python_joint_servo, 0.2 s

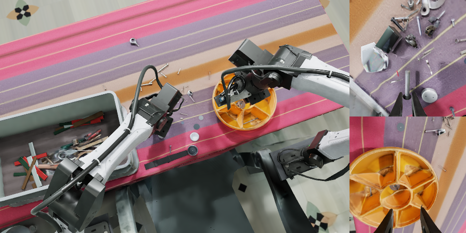R joints 33 88 69 -61 1 -65, 254 -225 128, 15 9 -98, 98 14 17, 35. L joints -54 123 92 -53 -8 -10, 272 54 39, 18 -2 -98, -69 -72 -12, 11. Camera 56 60 908, 24 -9 -97, -34 -94 0
right.servo_j([0.583, 1.531, 1.197, -1.064, 0.016, -1.129])
right.gripper.move(0.035)
left.servo_j([-0.949, 2.139, 1.610, -0.930, -0.134, -0.166])
left.gripper.move(0.011)

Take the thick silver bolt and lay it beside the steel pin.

right.servo_j([0.726, 1.372, 1.039, -0.842, 0.080, -1.235])
right.gripper.move(0.030)
left.servo_j([-0.883, 2.178, 1.803, -0.975, 0.240, 0.052])
left.gripper.move(0.000)
